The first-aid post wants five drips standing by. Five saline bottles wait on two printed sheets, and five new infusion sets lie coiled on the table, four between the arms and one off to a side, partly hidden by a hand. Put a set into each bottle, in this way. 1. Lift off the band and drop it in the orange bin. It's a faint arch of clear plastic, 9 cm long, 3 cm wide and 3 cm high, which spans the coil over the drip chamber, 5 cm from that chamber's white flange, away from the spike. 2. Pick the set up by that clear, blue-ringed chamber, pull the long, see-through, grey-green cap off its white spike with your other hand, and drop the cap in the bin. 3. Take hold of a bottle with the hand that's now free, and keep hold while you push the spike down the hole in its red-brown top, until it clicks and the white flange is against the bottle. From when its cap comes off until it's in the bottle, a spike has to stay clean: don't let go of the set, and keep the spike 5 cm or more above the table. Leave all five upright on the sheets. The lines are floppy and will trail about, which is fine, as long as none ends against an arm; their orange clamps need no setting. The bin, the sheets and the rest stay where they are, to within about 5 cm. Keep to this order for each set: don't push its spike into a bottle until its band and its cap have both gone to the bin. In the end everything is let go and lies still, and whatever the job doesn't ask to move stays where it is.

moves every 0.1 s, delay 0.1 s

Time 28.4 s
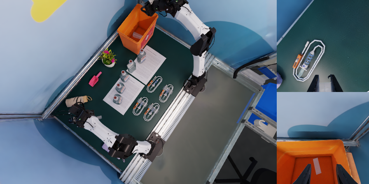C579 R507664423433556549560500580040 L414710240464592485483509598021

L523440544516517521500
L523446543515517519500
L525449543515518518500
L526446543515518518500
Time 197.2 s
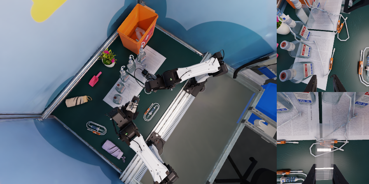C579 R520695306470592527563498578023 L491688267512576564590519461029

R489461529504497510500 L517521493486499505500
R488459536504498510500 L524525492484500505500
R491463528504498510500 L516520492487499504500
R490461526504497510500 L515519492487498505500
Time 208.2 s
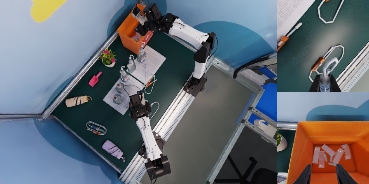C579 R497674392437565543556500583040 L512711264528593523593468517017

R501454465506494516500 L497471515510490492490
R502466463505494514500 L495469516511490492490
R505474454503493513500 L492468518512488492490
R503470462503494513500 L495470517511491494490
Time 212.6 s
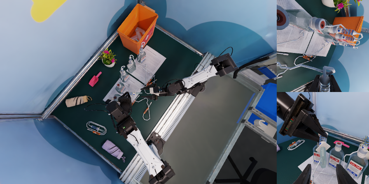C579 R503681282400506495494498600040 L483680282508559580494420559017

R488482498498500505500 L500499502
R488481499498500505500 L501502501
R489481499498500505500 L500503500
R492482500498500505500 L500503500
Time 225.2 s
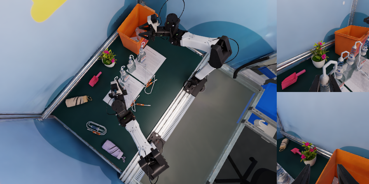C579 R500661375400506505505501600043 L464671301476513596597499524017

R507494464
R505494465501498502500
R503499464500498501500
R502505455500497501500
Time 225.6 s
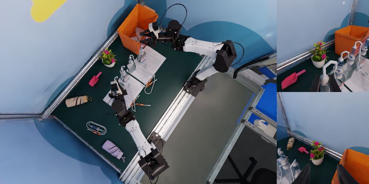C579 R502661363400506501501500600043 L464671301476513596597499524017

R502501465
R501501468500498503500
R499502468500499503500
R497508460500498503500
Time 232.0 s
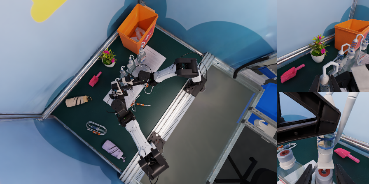C579 R463695298402503479479500598036 L465676301476520595597499524017

R500504502 L500496500
L500495500
L500495500
L500495500
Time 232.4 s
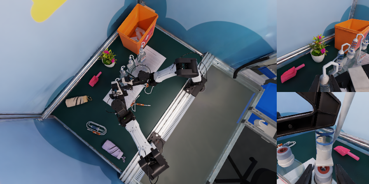C579 R463697299402506479479500598036 L465676301476520595597499524017

L500495500
L500496500
L500497500
L500498500
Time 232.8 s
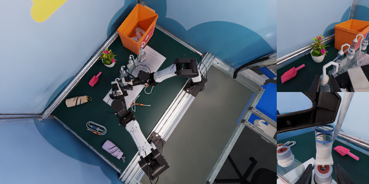C579 R463697299402506479479500598036 L465675300476520595597499524017

L500498500
L500498500
R500499499499500501483 L499498501
R500499499499500501483 L498499501499500500490
R500499500499500501491
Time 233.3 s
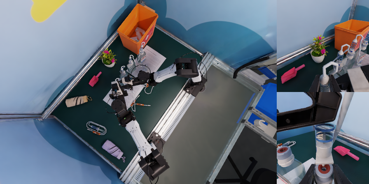C579 R463697299402506479479500598028 L465675300476519595597499524017

R500499500500500501493 L499499501
R500499500500500501492 L499504501
R500499500500500501492 L499509501
L499514501
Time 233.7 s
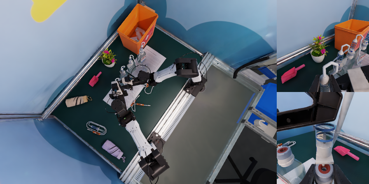C579 R463697299402506479479500598028 L465675300476520595597499524017

L499518501
L499523500
L499524500
L499525500497500498490
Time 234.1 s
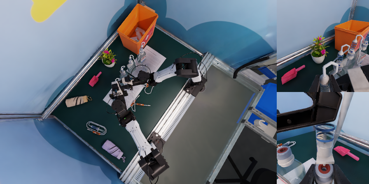C579 R463697299402505479479500598028 L465676300476518595597500524017

L499523500497500498490
L499524500497500498490
L499527499496500497490
L499527499496500497490
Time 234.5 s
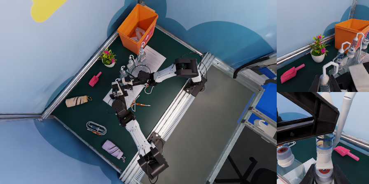C579 R463697299402505479479500598028 L465677300476519595597500524017

L500524499496500497490
L500523499496500497490
L500522499496500497490
L500523499496500497490
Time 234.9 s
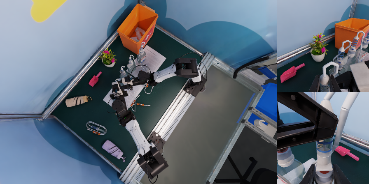C579 R463697299402505479479500598028 L465678300476519595597500524017

L500523499496500497490
L500521499496500497490
L501516499496500497490
L501513499497500497490
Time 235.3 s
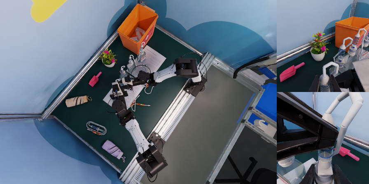C579 R463697298402505479479499598028 L464680301476520595597500524017

L501513499497500497490
L501512499497500497490
L501512499496500497490
L501510499497500498490
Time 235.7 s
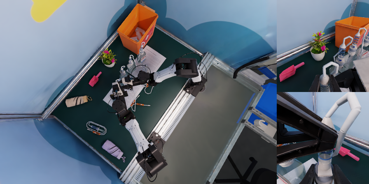C579 R463697298402505479479499598028 L464682301476520595597499524017

L501506499497500498490
L501506499497500498490
L501506499498500498490
L501505499
L501504499
L501504499
L501504499
L501504499
L501504499
L501504499
L501504499
L501504499
L500504499
L500504499
R500499500499500500522 L500504499
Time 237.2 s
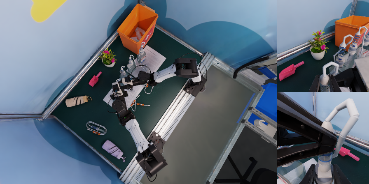C579 R463697298402505479479499598028 L464682300476520595597499524017

R500499500500500500522 L501504499
R500500499500500499515 L500504499
R500504499 L500504499
R500505500 L500504499
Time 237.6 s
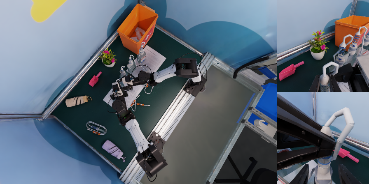C579 R463696298402503479479499598048 L464682300477521595597499524017

R500504500 L500504500
R507502501 L500504500
R514500502 L500504500
R528495505 L501504500
R538486507 L501503500
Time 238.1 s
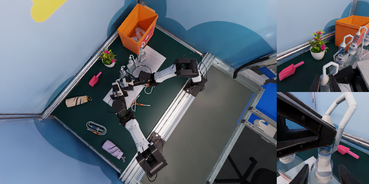C579 R466699299402507479479500598048 L464682300477521595597499524017

R534479507500500503500 L500503500
R534475509499500505500 L500491501503500503521
R535478510499500506500 L499478503507500506521
R538483510500499504500 L499468504511500508517
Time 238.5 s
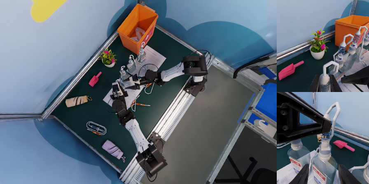C579 R477697300402509480480500598048 L465686300477525594597497524027

R525483507500499505500 L495432507523501517500
R511482503500499505500 L494423508525501519500
R503485500500499505500 L494424509525501519500
R502490500500498503500 L494425508524500519500
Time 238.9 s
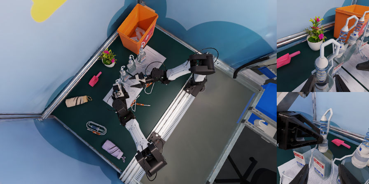C579 R485695303402508481481500598048 L466691299479531593597493524036

R502491500500499503500 L493425508524500520500
R502491500500499503500 L493425508524500520500
R502491501500499503500 L493425508524500520500
R502493501 L493427508523500519500
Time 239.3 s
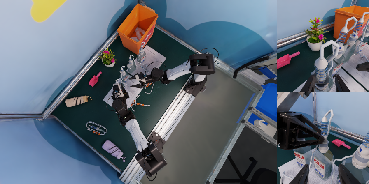C579 R485694302402506480480500598048 L466689299479529593597494524036

R501496501 L495421505526500520500
L497427496523500518500
L500437488520500515500
L499450474513499510492
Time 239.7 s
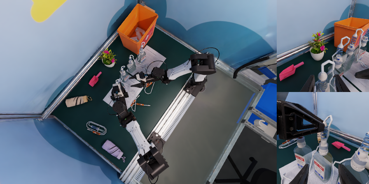C579 R485692303402505480480500598048 L465678298477517596597499524036

L499465465508498506492
L499477468504498503495
L491493471498496498500
L483506474493495493500
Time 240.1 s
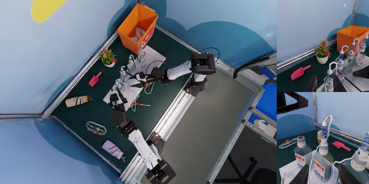C579 R485692303402505479479500598048 L464668287472512595596501528029

L483509481493495493500
L481507481492495493500
L479500481492495493500
L482491485496496497500
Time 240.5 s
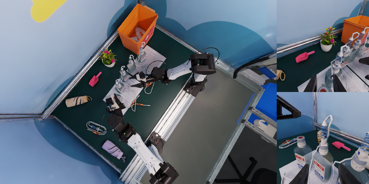C579 R485692303402505479479500598048 L458676277468531590593491536029

L478493483494495496500
L478499481492495494500
L481496487494496496500
L476503485493495495500
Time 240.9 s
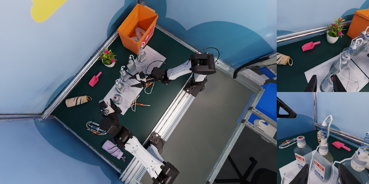C579 R485692303402505479479500598048 L452677270465542584589487544029

L475512483490495492500
L477508488492496495500
L474508485491495495500
L473511483490494494500
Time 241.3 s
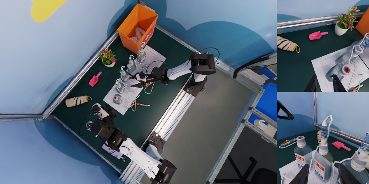C579 R485692303402505479479500598048 L447682263466556576584482551029

L475507489492495496500
L471512484490493495500
L470515482488493494500
L472511487491494497500
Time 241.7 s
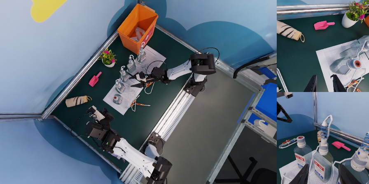C579 R485692303402505479479500598048 L442686256469568567578478558029

L469515483490493496500
L469519480488493494500
L470513486490494497500
L468517482488493496500
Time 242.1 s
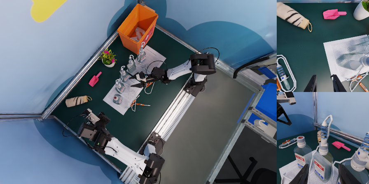C579 R485692303402505479479500598048 L437691250473579556571477567029

L469521480487493494500
L470516486490494497500
L469522481488493495500
L470525479486493493500
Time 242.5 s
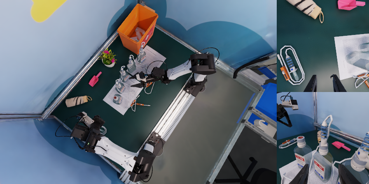C579 R485692303402505479479500598048 L431697243479587544564478574029

L470519485489494496500
L469524481487493495500
L471527478486492493500
L471522483488494495500
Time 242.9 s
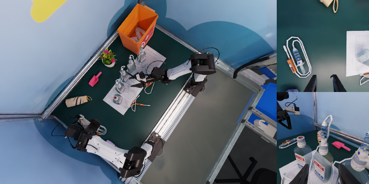C579 R485692303402505479479500598048 L426702237486594532557481580029

L470527479487492493500
L471529476485491491500
L474524481488493494500
L477530482487492493500
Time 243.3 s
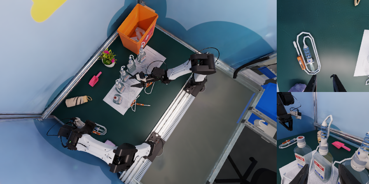C579 R485692303402505479479500598048 L419708231494598520550486586029

L483531483487492492500
L480530486487492493500
L484532489488493494500
L490530492489494495500
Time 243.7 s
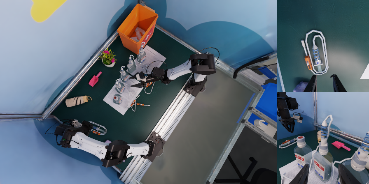C579 R485692303402505479479500598048 L415714227503600509543491590029

L491526495491495496500
L490523497492495498500
L489522498493496499500
L490522499494496499500
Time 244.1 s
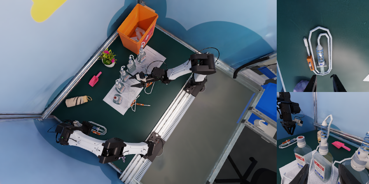C579 R485693303402505479479500598048 L415719225510599502539494592029

L490522501494497499500
L490523501494497499500
L491521502495498500500
L492518502496498501500
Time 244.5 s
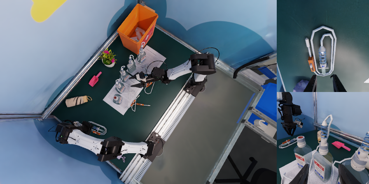C579 R485693303402505479479500598048 L415721224513599499536496593029

L492516503497499502500
L491515504497499503500
L490515504497500503500
L491515504497500503500
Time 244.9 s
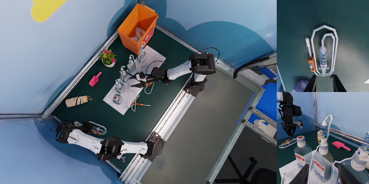C579 R485693303402505479479500598048 L415722223514599497535497594029

L491514504498500503500
L491510503
L493506501
L496502500
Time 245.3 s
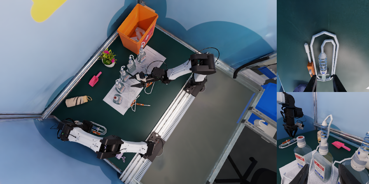C579 R485693303402505479479500598048 L413725224513599495535500594029

hold
hold
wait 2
R500500500500500500493 L500509499
R500500500500500500493 L499518499501499500500
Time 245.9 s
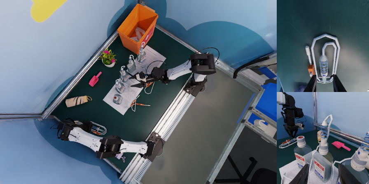C579 R485693303402505479479500598047 L412726224511599495535501594029

R500500500500500500495 L500526499
L501527498500498499500
L499522499
L498519499
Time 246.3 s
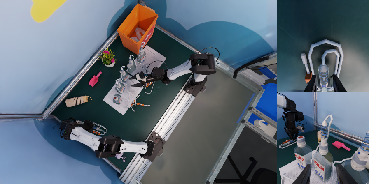C579 R485693303402505479479500598042 L413732224512599495534501594029

L500514499
L501510498
L502507497
L503506497
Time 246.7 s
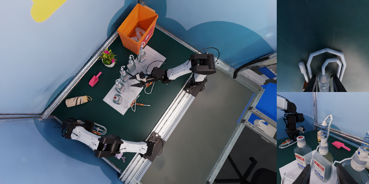C579 R485693303402505479479500598042 L412735225511599495534501594029

L504505497
L504505497500499498494
L504504498500499498494
L504504498
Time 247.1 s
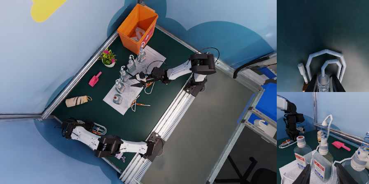C579 R485693303402505479479500598042 L412736225511599496534500594023

L504504498
L503503498
L503504498
L503503498500500499477
L503503498500500499477
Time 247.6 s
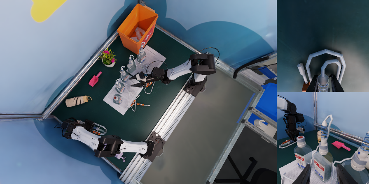C579 R485693303402505479479500598042 L412736225511599496533500594020

L503503498500500499483
L503503498500500498483
L503503499500500498483
L503492499503499500490
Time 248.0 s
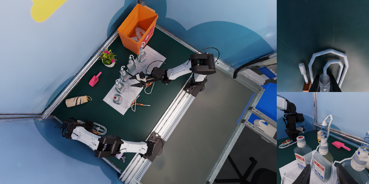C579 R485693303402505479479500598042 L412736225510599496533500594017

L503481499505498503490
L504466500509497505490
L503452502513495508490
L499439507516495511490
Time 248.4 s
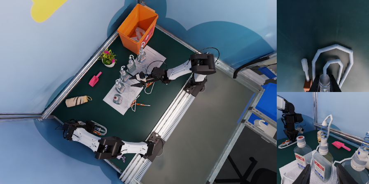C579 R485693303402505479479500598042 L415735223512599498531498595017

L501430513519493513490
L506429519521493513490
L511439520520493510490
R501497492 L516446522521493507490
